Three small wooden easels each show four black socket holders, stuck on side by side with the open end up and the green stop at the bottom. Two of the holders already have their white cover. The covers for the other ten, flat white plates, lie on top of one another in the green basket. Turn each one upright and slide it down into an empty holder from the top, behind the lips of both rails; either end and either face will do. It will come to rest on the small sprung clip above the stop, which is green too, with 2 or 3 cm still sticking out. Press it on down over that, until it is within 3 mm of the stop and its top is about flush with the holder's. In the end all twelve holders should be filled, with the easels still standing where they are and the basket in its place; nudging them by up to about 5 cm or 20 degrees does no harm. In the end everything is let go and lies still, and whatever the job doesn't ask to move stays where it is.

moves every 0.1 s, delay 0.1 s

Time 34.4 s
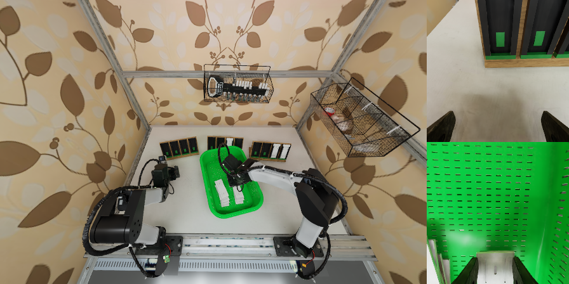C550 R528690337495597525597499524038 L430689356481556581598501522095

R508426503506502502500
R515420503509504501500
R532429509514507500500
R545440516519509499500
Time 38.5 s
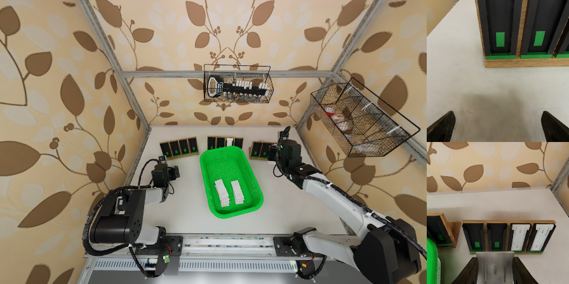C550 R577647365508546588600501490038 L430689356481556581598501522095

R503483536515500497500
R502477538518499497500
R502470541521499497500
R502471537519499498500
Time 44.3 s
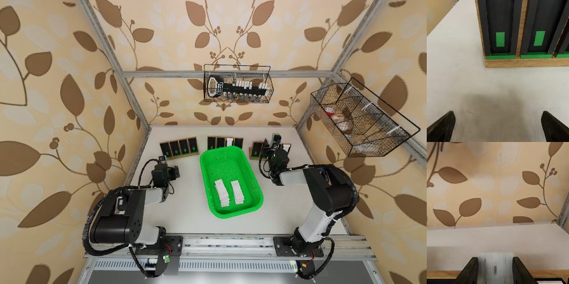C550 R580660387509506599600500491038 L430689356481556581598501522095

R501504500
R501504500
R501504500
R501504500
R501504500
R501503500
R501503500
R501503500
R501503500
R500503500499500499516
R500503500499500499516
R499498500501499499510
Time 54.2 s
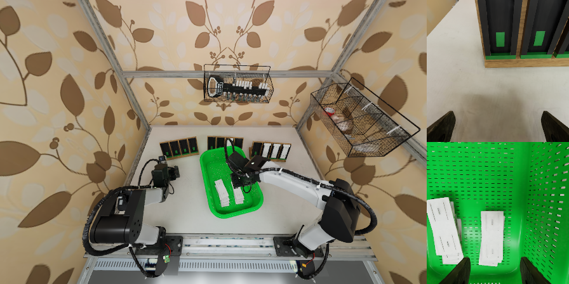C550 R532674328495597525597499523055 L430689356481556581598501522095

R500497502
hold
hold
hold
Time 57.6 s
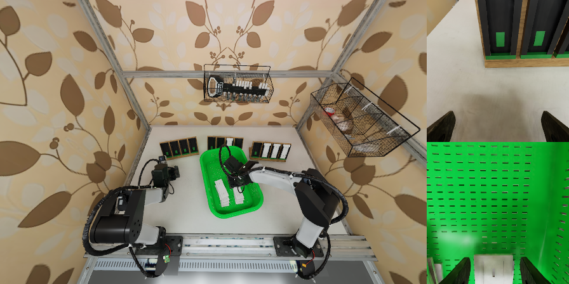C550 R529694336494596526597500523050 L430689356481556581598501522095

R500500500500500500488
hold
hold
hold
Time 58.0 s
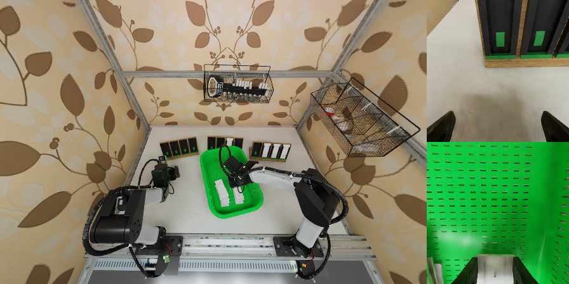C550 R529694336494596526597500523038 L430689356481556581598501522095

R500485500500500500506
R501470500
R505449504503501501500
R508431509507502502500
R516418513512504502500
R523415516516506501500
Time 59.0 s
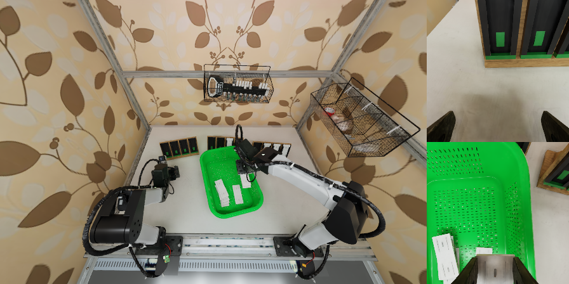C550 R538662344494589544599500514038 L430689356481556581598501522095

R530470523521508498500
R528475527523508499500
R527475531525509501500
R524476526523508501500
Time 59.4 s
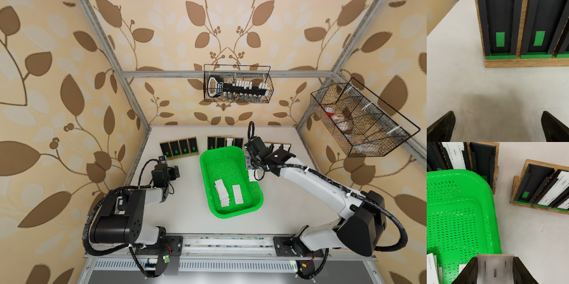C550 R548657350500581559600496506038 L430689356481556581598501522095

R522472527524508502500
R517471527524507503500
R518474525523507503500
R517474523521507503500
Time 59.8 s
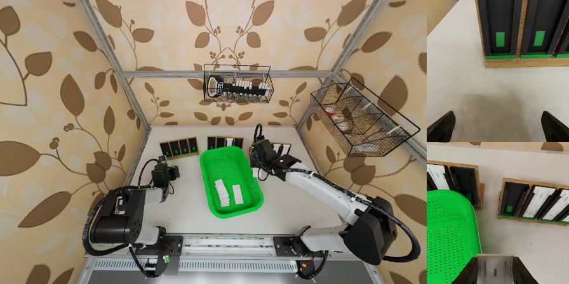C550 R555657355504571570600495499038 L430689356481556581598501522095

R510473519518505503500
R508473517517504503500
R508474514516504502500
R510476513515505502500
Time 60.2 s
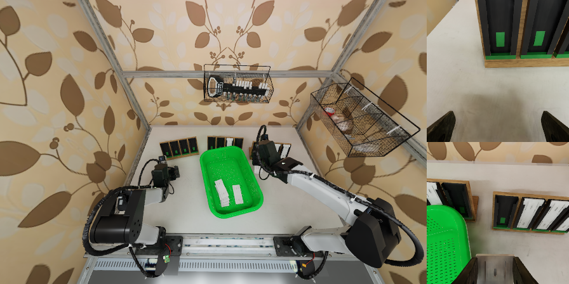C550 R559656359505564576600496496038 L430689356481556581598501522095

R510476512514505502500
R510475513514505503500
R510476512514505503500
R508476510513504502500
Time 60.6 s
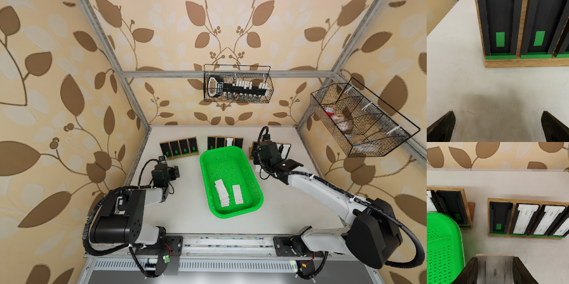C550 R561656362507560580600496494038 L430689356481556581598501522095

R506476508512504502500
R504476506511503502500
R504477505510503502500
R504478504509503502500
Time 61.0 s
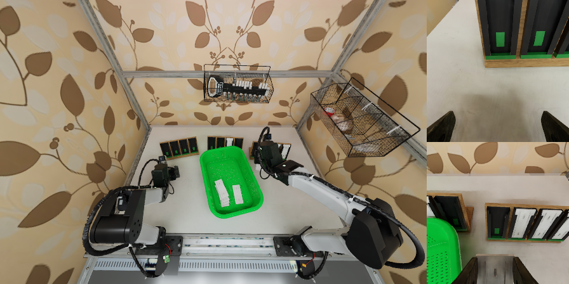C550 R562655363508557581600497493038 L430689356481556581598501522095

R504479504508503502500
R503481504507503502500
R502488503505502502500
R500494502
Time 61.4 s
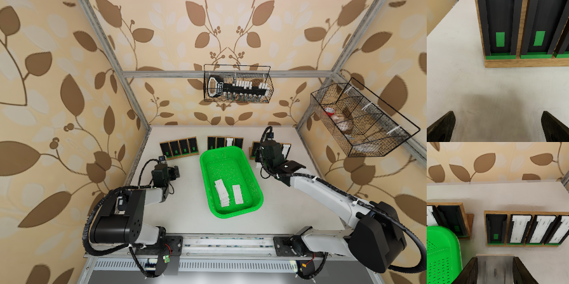C550 R563651363509553585600498491038 L430689356481556581598501522095

R500498501
hold
hold
hold
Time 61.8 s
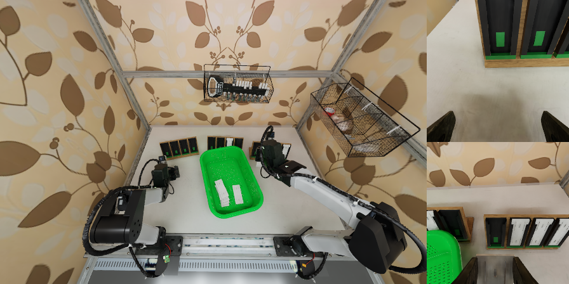C550 R563650364509551586599499490038 L430689356481556581598501522095

R501494510504500500500
R502488521509500499500
R503482533514499498500
R502481542517498497500
R499485537515498497500
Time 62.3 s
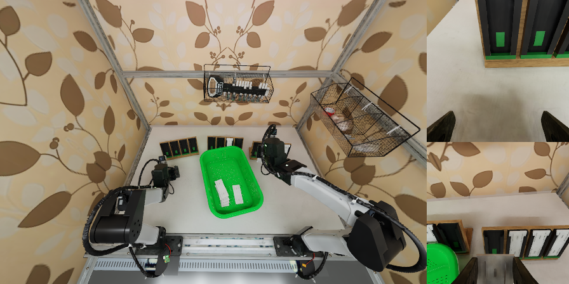C550 R565646369511543590599500488038 L430689356481556581598501522095

R497481539516497497500
R496475541519496498500
R496477537517496498500
R495476537518495498500
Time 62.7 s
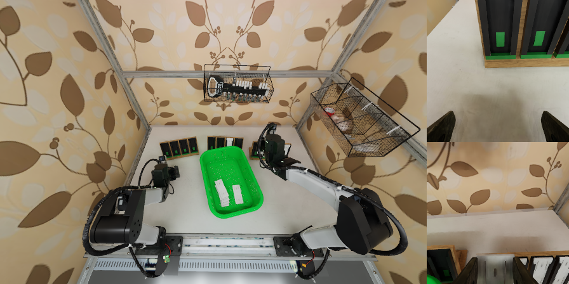C550 R568643380513530595599498487038 L430689356481556581598501522095

R492474534518495499500
R492474534517495499500
R492480525513495499500
R492490518509495499500
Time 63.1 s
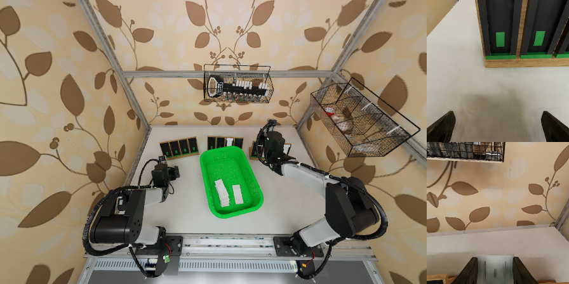C550 R569639389513516598599498487038 L430689356481556581598501522095

R491499513507495500500
R491506512505496500500
R492510510503496499500
R492512508502496499500
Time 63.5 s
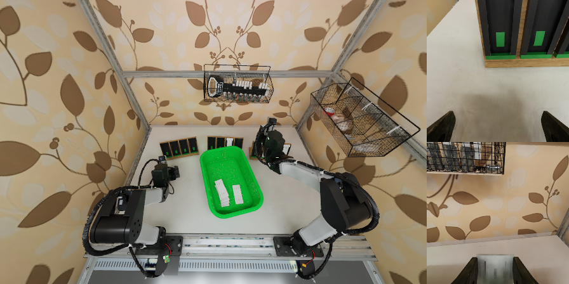C550 R569638392513510599599500487038 L430689356481556581598501522095

R493514506501496499500
R493517505500496499500
R493521504499496499500
R493519504498496499500
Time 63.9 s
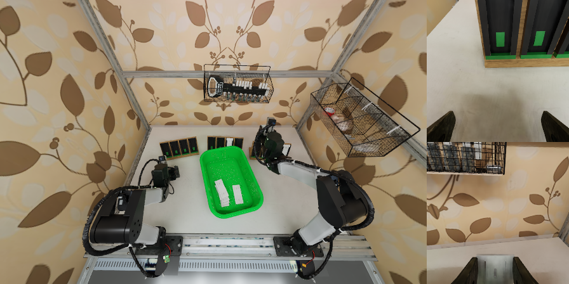C550 R568638393513507599599500487038 L430689356481556581598501522095

R493516504498496499500
R494513504498497499500
R494512504499497499500
R494512503498497499500
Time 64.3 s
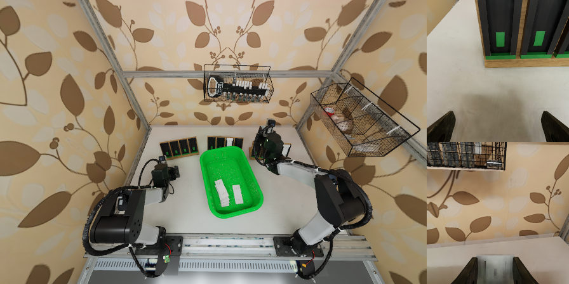C550 R568640393512507599599500488038 L430689356481556581598501522095

R493513503498497499500
R494512503498497499500
R495508502499497499500
R497503500
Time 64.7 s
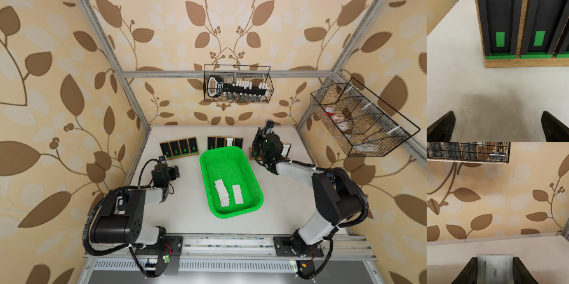C550 R567643393511508599599499489038 L430689356481556581598501522095

hold
R500498500
R501498500
R501498500
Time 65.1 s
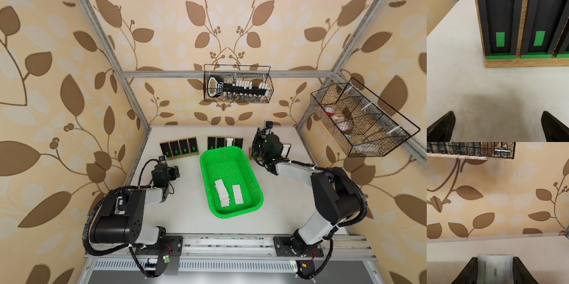C550 R567643393509508599600499491038 L430689356481556581598501522095

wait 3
R501502500
R500506501
R500509501
R500513502
R500517502
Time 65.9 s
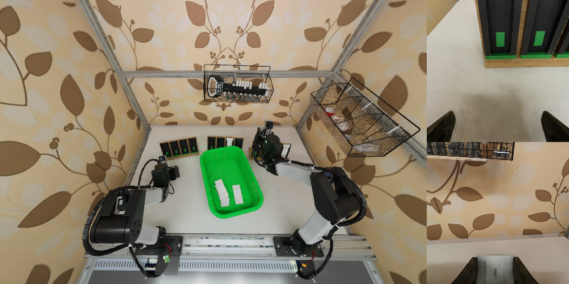C550 R567643394509507599600500491038 L430689356481556581598501522095

R500520503
R500525499497501499500
R500528495496501499500
R500529492
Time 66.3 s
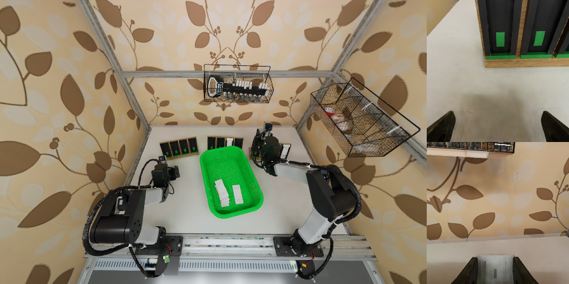C550 R566646394508506599600500492038 L430689356481556581598501522095

R500531491497501499500
R500531492496501499500
R501536493493502498500
R500541493491502497500
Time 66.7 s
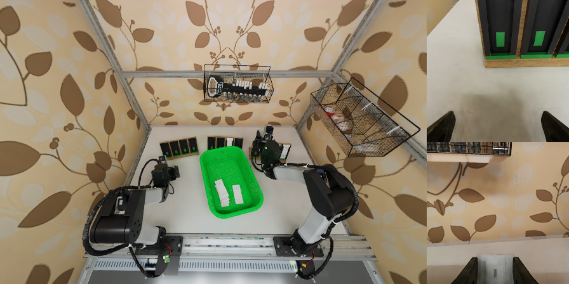C550 R567647392508500600600503492038 L430689356481556581598501522095

R500545493489502497500
R500548493488502496500
R499551493486502496500
R499554493485502495500
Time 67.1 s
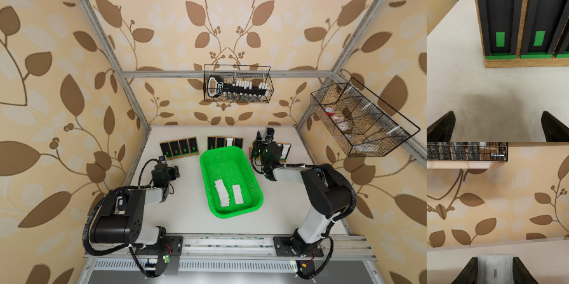C550 R567646391508495600600505493038 L430689356481556581598501522095

R498557493484502495500
R498558493483502494500
R498559495482502494500
R498559495480501494500
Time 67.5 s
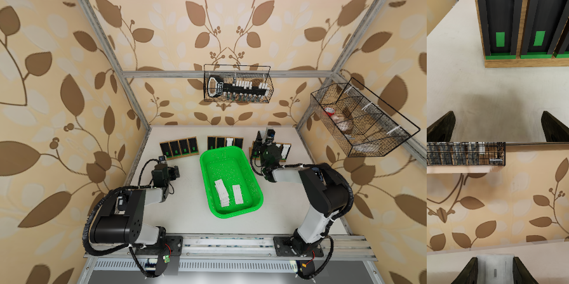C550 R567646390508491599600506492038 L430689356481556581598501522095

R498559496480501494500
R497559496479501494500
R497559496479501494500
R497559496479501494500
R497559496479501494500
R497559496479501494500
R498537504479501494500
R499514512479501494500
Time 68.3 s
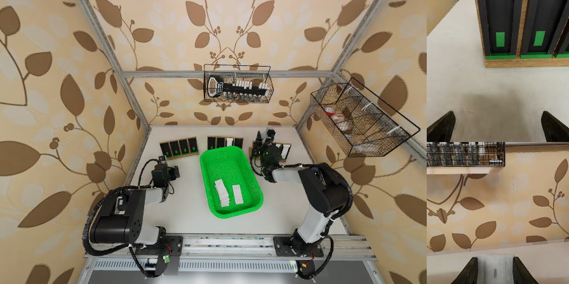C550 R567646390508491599600506492038 L430689356481556581598501522095

R499505515480501494500
R500494513484501495500
R501480511490501498500
R502467511494501499500
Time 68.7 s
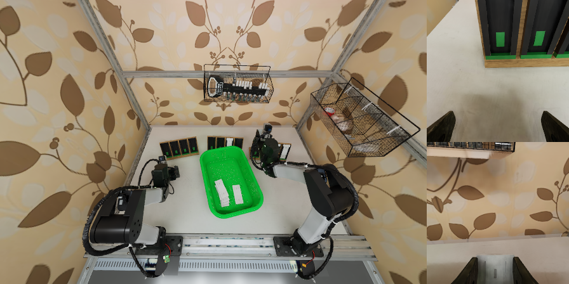C550 R566647394508505600600500492038 L430689356481556581598501522095

R495468496490499500500
R486476480484497500500
R478491466478496499500
R471503460475495499500
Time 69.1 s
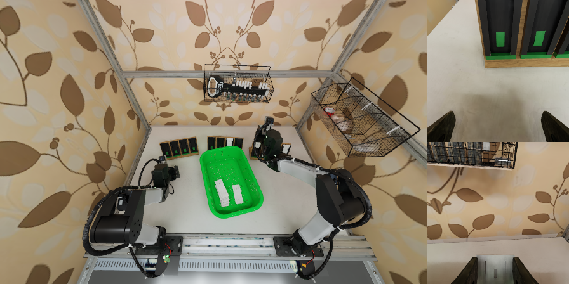C550 R566639393508513599600498492038 L430689356481556581598501522095

R476511466477496499500
R481517465476497498500
R484516462475498498500
R485509465480499499500
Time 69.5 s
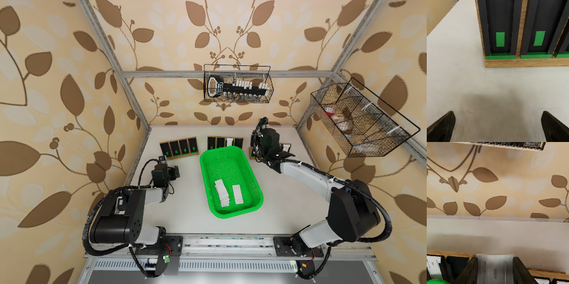C550 R557641384501534594600496500038 L430689356481556581598501522095

R483504462480499499500
R483504459479499499500
R487504464481499498500
R486505459480499498500
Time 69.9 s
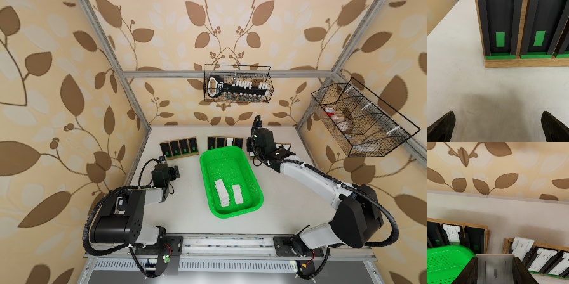C550 R550644375497551586600495506038 L430689356481556581598501522095

R486507456478499498500
R487504460481499498500
R485508458480498498500
R485515456477498497500
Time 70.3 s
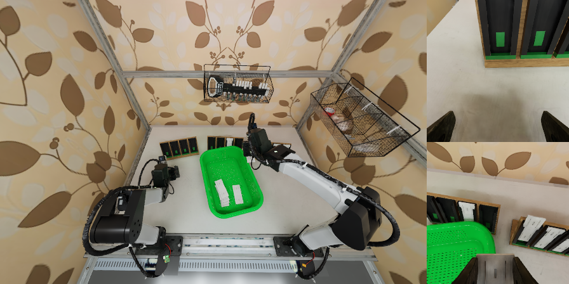C550 R544645365495564577599495510038 L430689356481556581598501522095

R487516460478498497500
R486522460477497497500
R487530458476497496500
R488530460477497496500
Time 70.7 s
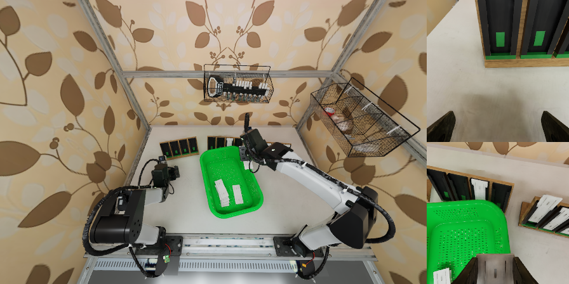C550 R538647356493576565599497514038 L430689356481556581598501522095

R487534461478497496500
R489536464479498496500
R490535467481498496500
R492540469482498496500
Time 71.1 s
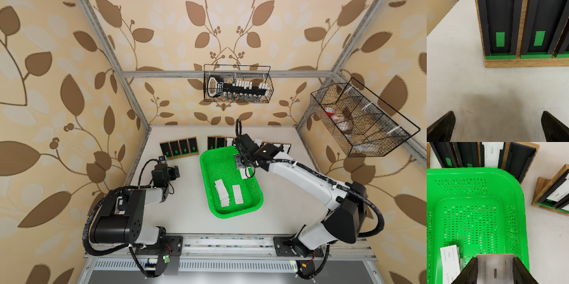C550 R533657348492586550598499519038 L430689356481556581598501522095

R495545471483498496500
R498545473484498496500
R496547475485498496500
R494546478487498497500
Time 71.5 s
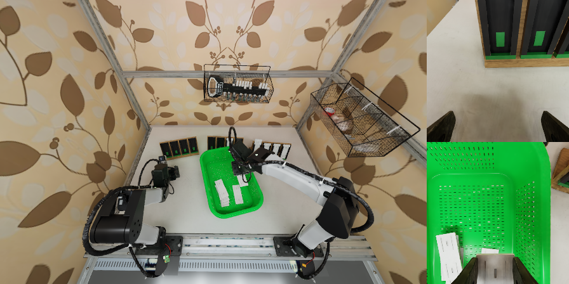C550 R531668342492592538598500521038 L430689356481556581598501522095

R494540480489498498500
R496538482491499498500
R498533486493500498500
R499530488494500498500
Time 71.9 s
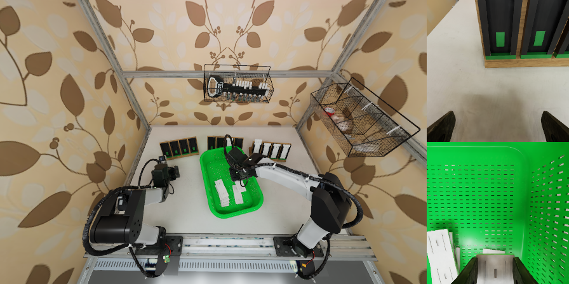C550 R529680339492595531597501523038 L430689356481556581598501522095

R499524489495500497500
R501521489495500497500
R502519489496500497500
R503519488496500497500
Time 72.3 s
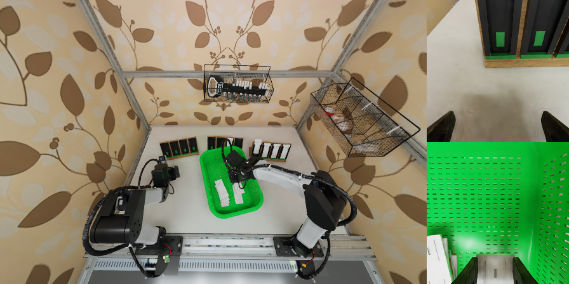C550 R528685339491595530597502523038 L430689356481556581598501522095

R503519488495500496500
R503517488495500496500
R503516488495500496500
R504517487495500496500
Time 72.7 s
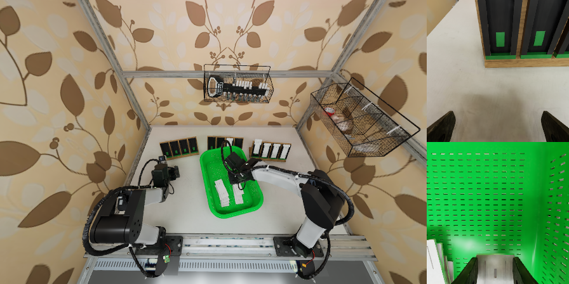C550 R528688339491595530597502523038 L430689356481556581598501522095

R505516487495500496500
R505514487495500496500
R505511487495500496500
R504510488495500496500
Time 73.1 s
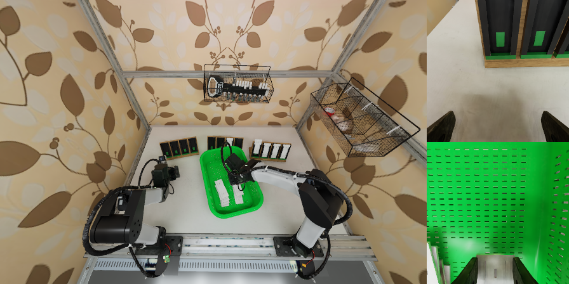C550 R528690339490595530597503523038 L430689356481556581598501522095

R505509487495500496500
R505510487495500495500
R505509487495500495500
R506507490496500496500
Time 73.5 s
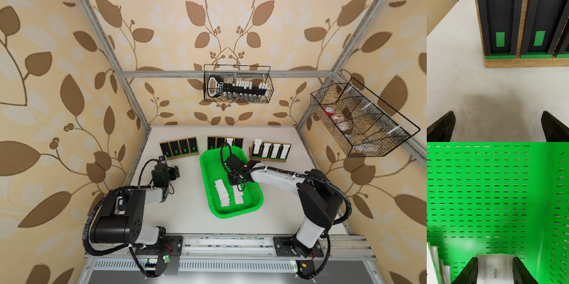C550 R528691338491595529597502523038 L430689356481556581598501522095

R506503493497500497500
R505501497
R502499499
hold
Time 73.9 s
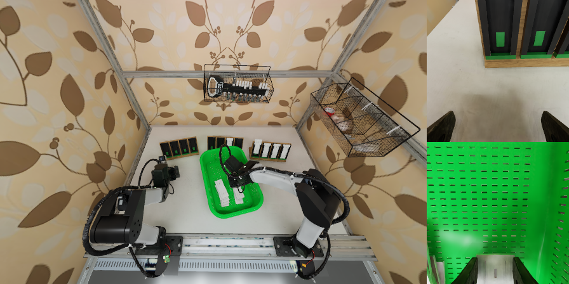C550 R529693336494596526597500523038 L430689356481556581598501522095

R500498501
R499498502
R499498502
R499498502
R499498502
R499498502
R499498502
R499498502
R499498502
R499498502
R499498502
R499498502
R499498502
R499499502
R499499502501500501518
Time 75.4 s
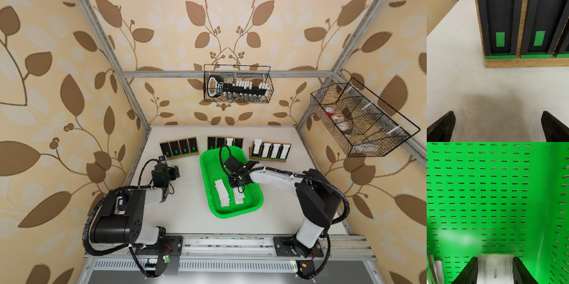C550 R529693336494597525597500523038 L430689356481556581598501522095

R499499501501500501518
R499499501501500500511
hold
hold
